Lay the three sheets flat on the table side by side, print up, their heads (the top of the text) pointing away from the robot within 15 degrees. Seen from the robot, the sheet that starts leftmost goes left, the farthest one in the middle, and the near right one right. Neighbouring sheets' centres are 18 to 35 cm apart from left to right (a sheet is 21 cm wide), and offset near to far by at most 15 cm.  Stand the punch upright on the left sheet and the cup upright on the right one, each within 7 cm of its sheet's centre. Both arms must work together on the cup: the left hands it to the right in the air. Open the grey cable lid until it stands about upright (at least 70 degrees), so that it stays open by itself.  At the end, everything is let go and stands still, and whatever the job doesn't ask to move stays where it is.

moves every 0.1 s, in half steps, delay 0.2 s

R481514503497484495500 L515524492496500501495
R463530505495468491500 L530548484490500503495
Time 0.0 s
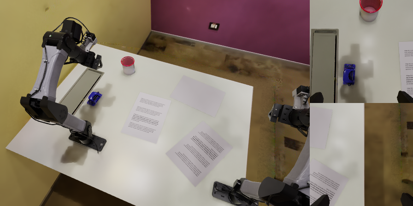C558 R628660332515587547594501467092 L426659406517587546594501465092

R447540507493454489494 L541568477485498504492
R441534506498446484494 L542564475489494505495
R442526510500444482493 L539556477493490505493
R442526512500442482500 L537554479495490503495
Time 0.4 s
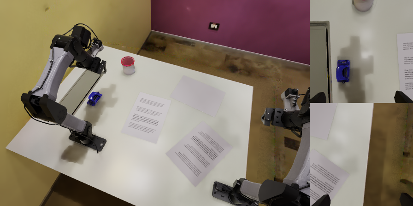C558 R621668332509590543599499484087 L433671403515592536592499462083

R442528514500442482495 L537554479494488503492
R444532512500442484500 L535556479494488503494
R442532510500442484495 L537558481494488503492
R444530510500442484500 L539562481491488505495
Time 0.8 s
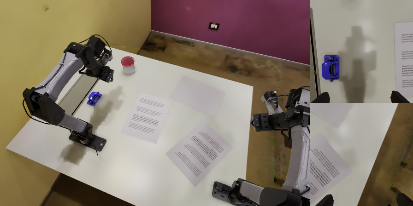C558 R612675333502591542599493512081 L440681399512595529593500462074

R442532512500442484495 L541566481489488505492
R444532510500442484500 L543570484487488504495
R444534508500442484495 L541576481487488506492
R446534509500444484500 L541576481487490506495
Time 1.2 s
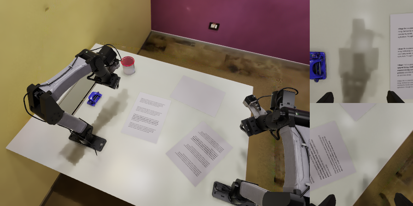C558 R602682334495592538591489540075 L447692394510597523593499463065

R446536509500444484495 L541574479487490506492
R446536511498444484500 L541574481487490506495
R446540511496444483495 L541574479485490506492
R446544513496444483500 L543576478485490506495
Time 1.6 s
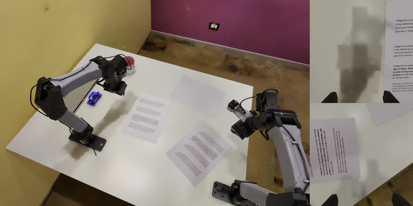C558 R593688335490594534575485565069 L454703391506599515593499464055

R448548511494444483500 L544576474483492506492
R448548509494444485500 L545578470483492506494
R448546511494444485494 L545578468481492505492
R446548509494444485494 L545578466479492505495
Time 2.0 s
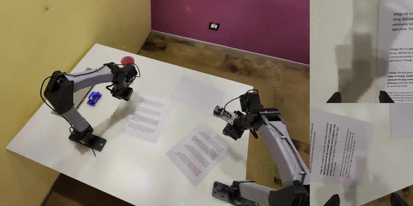C558 R585694336488595528556483581066 L461714389502600509594501465047

R447548507494442485494 L530554472484492502500
R447550505492442485500 L515530478488494500500
R447550505492442485495 L504510482492494499500
R447550505492442485500 L500506484492496501500
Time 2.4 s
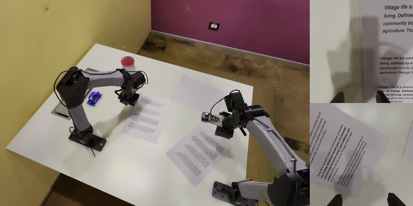C558 R577701338487597521530483594058 L467724387500600504594501466041

R447548505494444485495 L497506481492496503500
R447546505494444485500 L497506481492496503500
R447544507494442485495 L494506483492498503500
R446542509494442485500 L492506485494498503500
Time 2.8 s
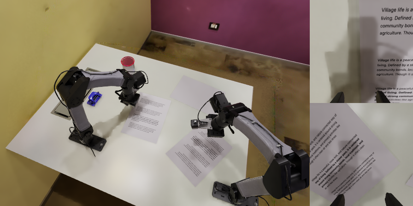C558 R567710338489599512498488599052 L468724386502600503595500468041

R445536515494442485495 L491506489495500503500
R443532516496442487500 L489506490495500505500
R462518513499458492500 L493502493
R467516508497462492500 L493500495
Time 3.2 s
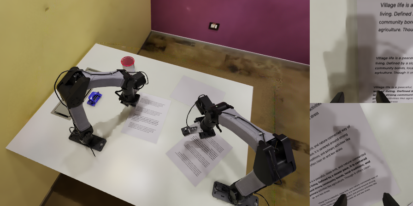C558 R558718340493600505470493595046 L468725385502600501595499469041

R471514508497464492500 L496498497
R465518507495462489500
R475514503495470491500
R482510501495474493494
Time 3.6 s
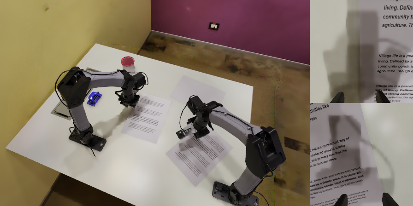C558 R552722341496600503454495588046 L467725384500600500595500469041

R484506502497478494494
R482508501497478494500 L502498502
R482510498495480493500 L504498503
R484510500495480493500 L502498502
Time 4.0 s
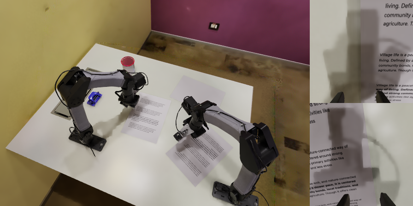C558 R550724342498600502445497583040 L467725384499600500595500469041

R486508502495482493500 L502498502
R484508500495480493500 L501498504
R490504497495484493500 L501498504
R495502495495488495500 L502498502
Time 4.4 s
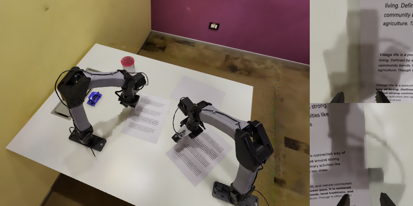C558 R547726342498600501440499580040 L467725384499600500595500468041

R499498494497492495500 L502498502
R501498494497494495500 L502498502
R501498496497494495500 L502498502
R499498494497494495500 L502498502
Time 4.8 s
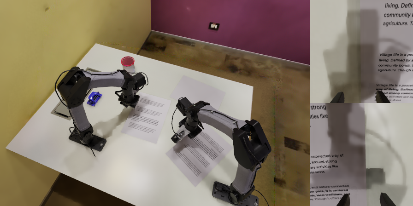C558 R546727343499600500437499577040 L467725384499600500595500468041

R499498494495496495500 L502498502
R503500490495498495500 L502498502
R508500489495500495500 L502498502
R508500489 L502498502
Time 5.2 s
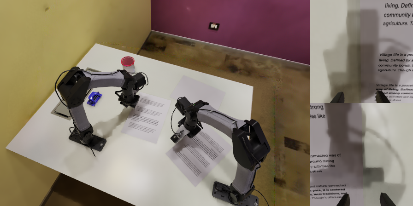C558 R545726343499600501435499576040 L467725384499600500595500468041

R505500493
R503500496
hold
hold
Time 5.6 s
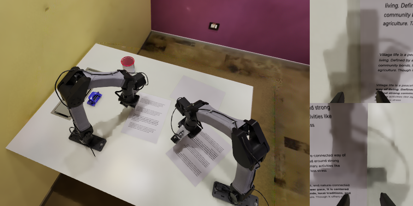C558 R546726342501600499435502576040 L467725384499600500595500468041

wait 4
R497518504500498502500 L502516500
R497536508 L502534500
R497540508 L502540500
R499548510 L499554496
R501550508 L493560491
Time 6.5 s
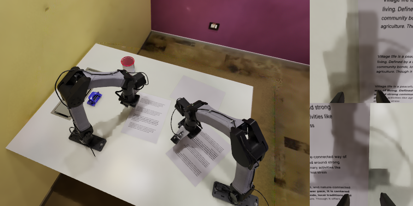C558 R546729342502600497435503576040 L468726385501600501595499468041

R501550506502496502500 L493560491498498502500
R503548506 L495556493
R503544506 L497552495
R503546505 L497548495
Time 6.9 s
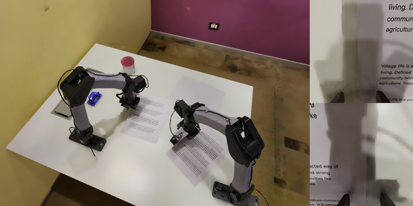C558 R546733343502600497434503575040 L468732385500600500595500468041

R504552503 L495552493
R504556501 L495558493
R504558501 L495560493
R504556503 L495558493
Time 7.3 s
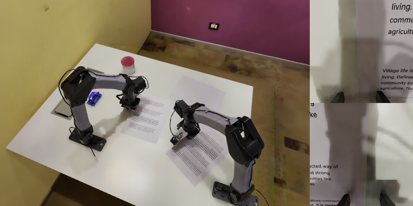C558 R546733343502600498433503575040 L468733385501600500595500468041

R504554503 L493556493
R504552503 L493554493
R504548501 L493550493
R504548501 L493548493
R502546502 L493546493
R504544503502500500460 L495544493500498502460
R504542503502500500460 L493542493500498502460
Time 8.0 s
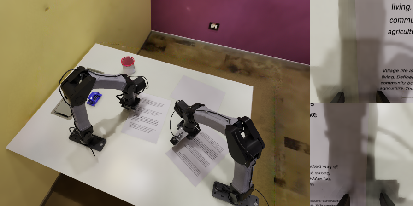C558 R546733343502600498433503575040 L468733385501600500595499468041

R501542506502500502482 L482542496499496508482
R504542499498502500491 L487542492497496506492
R506542497498502500491 L489542492497496506492
R506542499498500500491 L487542492497496506492
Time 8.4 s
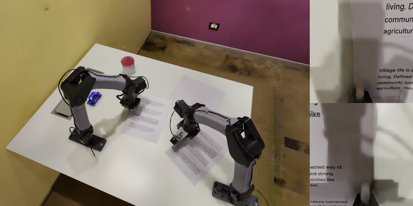C558 R546733343502600499433502574009 L469733385502600501595498468009

R506542499 L487542492497496506492
R506542499 L489542492497496506492
R506544499 L487544492497496506492
R506544499 L489544492497496506492
R500500500 L500500500500500500492
R500500500500500500491
L500500500
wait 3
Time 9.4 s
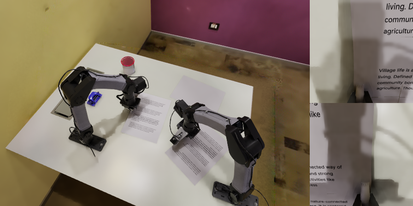C558 R546733344502600499433502574009 L469733385502600501595498468009

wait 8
R505490507502506500491 L486488500
R512476512502512500491 L470474500500500502492
R518474531500528502491 L444472510
R521470549500542502491 L419470515497502504492
R530472563500554502491 L397480518495504507492
R537484554496560499491 L388492509493510509492
R541490536492560497491 L389502503493514509492
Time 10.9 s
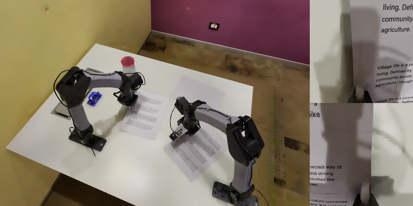C558 R546731351499600503444497582009 L462728390504600504595497470009

R542492530490560497491 L393502501493516507492
R543490526492562499491 L396506504493516507492
R547488523492564499491 L400510504493516505492
R550488515492564499491 L428516494493516505492
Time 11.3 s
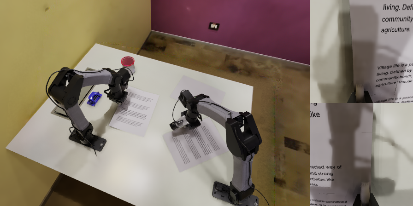C558 R551731358500600502467498594009 L447729394502600503595499469009

R549488513492562499491 L459518488495514503492
R550490507494562499491 L484512488500512502492
R550490503494564499491 L491508489500508500492
R551490495494564499491 L491504489500506500522
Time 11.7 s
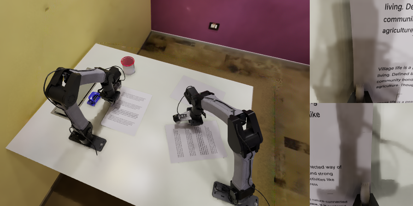C558 R557731361500600502495498600009 L439731395501600500594499466009

R554490489494564499491 L491502489500506502522
R555490479494564499491 L491476489500504502517
R556486475496564499491 L489450488
R556478475498564500491 L489426488
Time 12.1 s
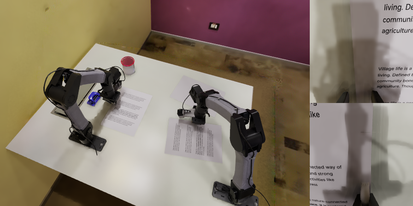C558 R563732361501600499523500597009 L439732395501600501593499464030

R556472475502564500491 L487410492
R554474473504564501491 L468418498496502501510
R552472473504564501491 L446432495494504503510
R550472471506564501491 L424454496491504505516
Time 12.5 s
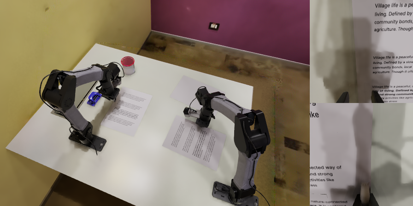C558 R571733356501600496549502587009 L439721397503600504593499463034

R550472473508564501491 L417464499491506505511
R549472468508564501491 L417470503494508503516
R547472470508562501491 L418470507495510503511
R545474468508562501491 L422472509496510501516
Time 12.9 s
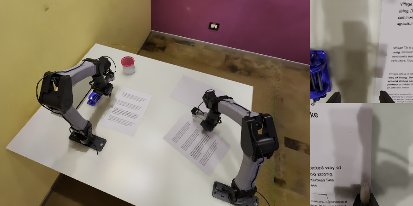C558 R577733350501600495571502570009 L427717399501600502594499465054

R543476466508564501491 L424472510496512501511
R541478463508564501491 L424474510496512501516
R539478463508564501491 L422480507494512501511
R537478463508564499491 L447490501492510503506
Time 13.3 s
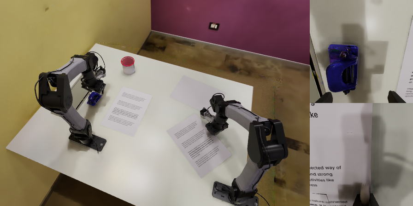C558 R583732344501600496588501548009 L414713403501600504593501464075

R537478463508564499491 L473496492490510501500
R535480463506564499491 L492500487490510501500
R535480463506564499491 L496498487490506501500
R533482462506564499491 L498498488490504501500
